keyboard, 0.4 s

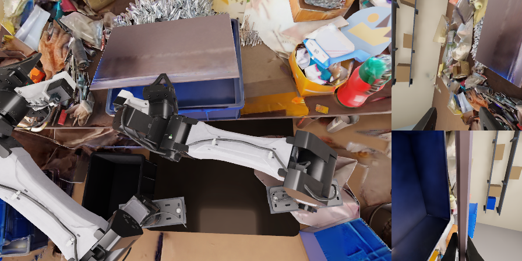R -150 608 300, -4 32 95, 0 -95 32, 7. L -360 458 263, 20 41 89, 20 87 -45, 51. Camera 873, -11 96 26, 99 11 0

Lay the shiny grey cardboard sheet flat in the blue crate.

R> x7
